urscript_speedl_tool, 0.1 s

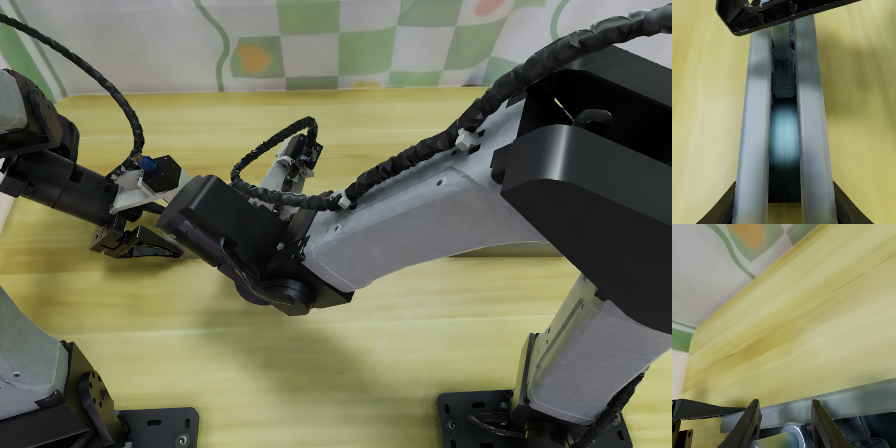R -97 482 344, -23 54 81, 81 56 -15, 37. L -200 529 329, 70 71 1, 2 0 -100, 55. Camera 554, 1 84 55, 100 -2 0

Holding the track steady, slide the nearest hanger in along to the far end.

speedl(in_tool([-0.054, -0.077, 0.017, 0.03, -0.02, 0.00]), a=5) # right
rq_move(148) # right
speedl(in_tool([0.000, 0.000, 0.000, 0.00, 0.00, 0.00]), a=5) # left
rq_move(218) # left
